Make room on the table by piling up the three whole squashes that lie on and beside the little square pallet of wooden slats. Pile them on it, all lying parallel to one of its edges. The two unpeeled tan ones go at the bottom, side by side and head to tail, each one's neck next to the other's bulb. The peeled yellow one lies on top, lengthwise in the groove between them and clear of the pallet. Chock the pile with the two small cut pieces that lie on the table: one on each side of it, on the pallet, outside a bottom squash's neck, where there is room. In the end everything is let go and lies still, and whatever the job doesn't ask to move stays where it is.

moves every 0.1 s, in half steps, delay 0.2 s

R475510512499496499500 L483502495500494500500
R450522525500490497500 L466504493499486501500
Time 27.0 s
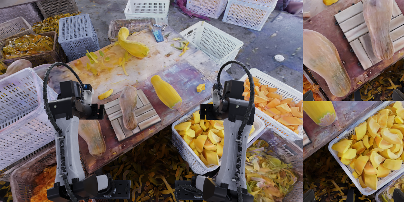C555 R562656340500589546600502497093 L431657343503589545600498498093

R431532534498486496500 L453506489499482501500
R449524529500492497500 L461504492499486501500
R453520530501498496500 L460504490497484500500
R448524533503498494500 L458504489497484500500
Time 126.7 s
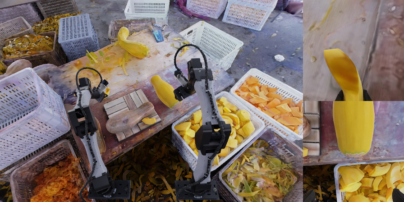C555 R538675381483593531586498552091 L413725420535577554574512434022

L494508503
L496510502
L497510500
L497510500
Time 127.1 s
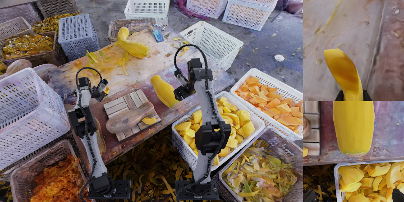C555 R538675381483593531586498552091 L413725422534576556575514435022

L497510500
L497510500
L499508499
L499506499
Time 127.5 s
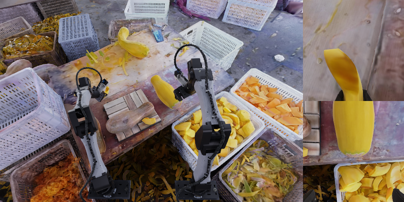C555 R538675381483593531586498552091 L412725422533576556575515435022

hold
hold
hold
hold
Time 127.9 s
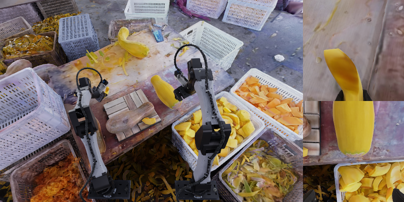C555 R538675381483593531586498552091 L412726422533576556575515435022

L514486485497508497490
L524470473496514496490
L534456463494518495490
L541440459495524493490
L546428453498528490490
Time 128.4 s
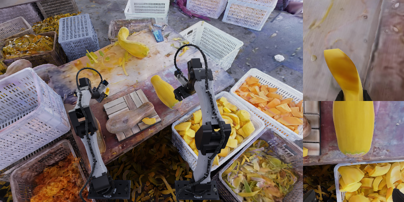C555 R538675381483593531586498552091 L413727420535578552574511434022

L550418448501530490490
L557420441501534490490
L562430435500538489490
L566448431497538486490
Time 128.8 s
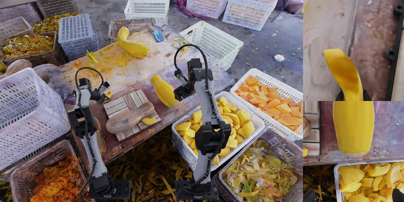C555 R538675381483593531586498552091 L418723413543579543567504426022

L565464432494536486490
L558468437494532486490
L545464451498524487490
L538462459500520489490
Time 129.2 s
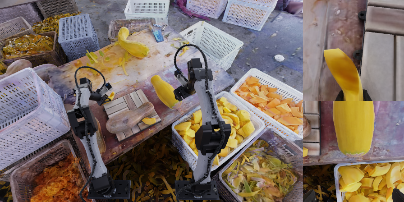C555 R538675381483593531586498552091 L425721405551579533555499417022

L535462462501518490490
L534460463501516490490
L535460465501516490490
L534460466501514490490
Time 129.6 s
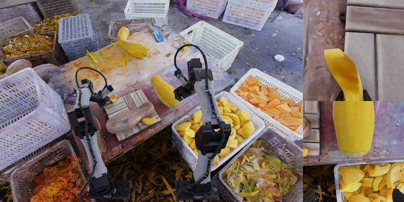C555 R538675381483593531586498552091 L427722401555579527549496413022

L534460469501514490490
L533460467501514490490
L530460470502512491490
L526460475502510491490
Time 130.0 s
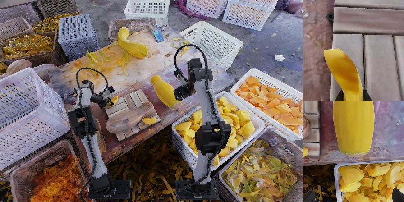C555 R538675381483593531586498552091 L430722399557578524545493411022

L523458481502508491490
L519458485505506491490
L519460488505506491490
L518458489505506491490
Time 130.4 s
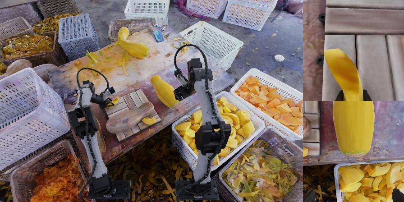C555 R538675381483593531586498552091 L430722397558578522544492410022

L515464489505504494490
L511476491
L507490493
L501502499
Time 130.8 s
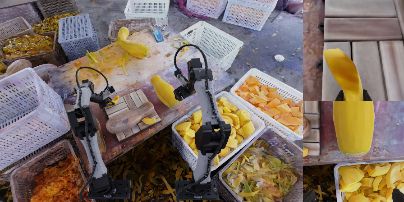C555 R538675381483593531586498552091 L432716396561576523542494409022

L500510497
L499510499
L499510499
L499506501
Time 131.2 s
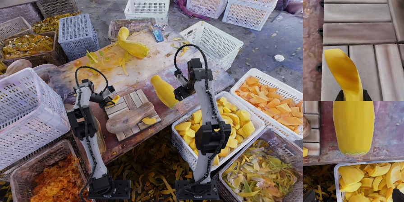C555 R538675381483593531586498552091 L433716396562575523541494409022

L499506501
L499506501
L499506501
L497506503
L499504501
L499516504
L500528506
L500536506
L502542504
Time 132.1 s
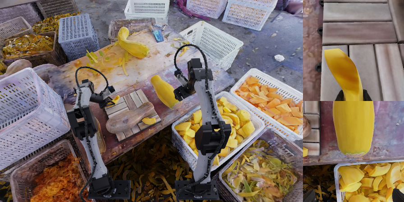C555 R538675381483593531586498552091 L433716396561575523541495409022

L500542503
L500546500
L500540500493500499490
L500534500493500499490
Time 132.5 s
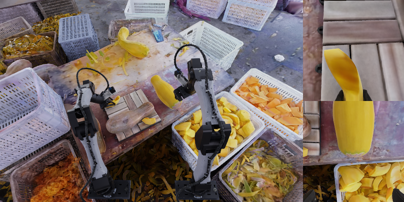C555 R538675381483593531586498552091 L433718397561575524541496409022

L500526500
L499516501
L499512501497498500540
L499512501497498500540
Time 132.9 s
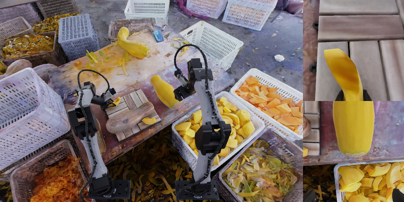C555 R538675381483593531586498552091 L433721396562575523541494409022

L499512501497500500528
L499512501
L499510501
hold
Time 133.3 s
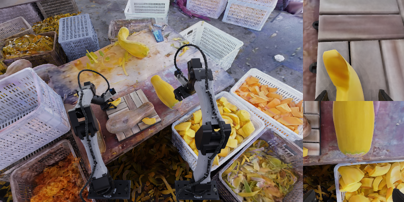C555 R538675381483593531586498552091 L433723397562575522541494409060

L500502497
L491484495
L484466491
L473444488
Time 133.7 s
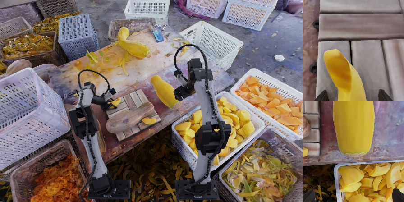C555 R538675381483593531586498552091 L433723397562575522541493409060

L470432483
L457414476
L448406468
L462432470
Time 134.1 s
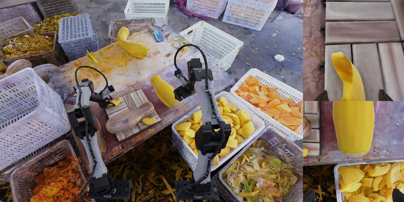C555 R538675381483593531586498552091 L431715397562575523541494409060

L480468471493502499500
L499502472490502496500
L502510480491502498500
L499508486
